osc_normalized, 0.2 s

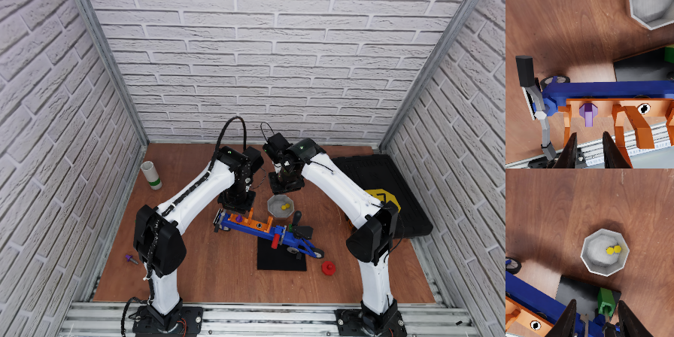R 360 -39 192, 24 6 -97, 25 -97 0, 39. L 281 103 176, -1 -3 -100, -29 -96 4, 23. Camera -115 66 891, 63 -1 -78, 1 -100 2

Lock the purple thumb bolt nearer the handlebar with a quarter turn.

[0.000, 0.000, 0.000, 0.000, 0.000, 0.000, 0.18, -0.010, 0.002, -0.063, 0.018, 0.008, -0.004, 0.51]
